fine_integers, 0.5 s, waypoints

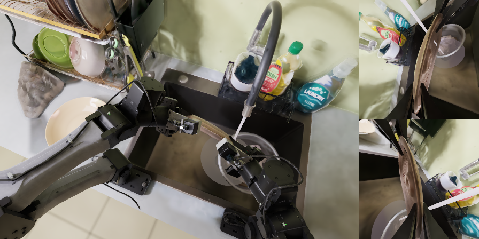R 201 -70 355, 71 62 -34, 68 -46 57, 12. L 221 76 373, 54 -62 -57, -79 -12 -60, 15. Camera -38 4 907, 41 16 -90, 37 -93 1
20060,-6989,35496,-19641,-16108,-17795,1197,22075,7585,37326,18491,-20705,14455,1475

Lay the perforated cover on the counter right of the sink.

20367,-7181,35667,-19890,-15839,-17886,0,22333,7580,37594,18417,-20836,14705,0
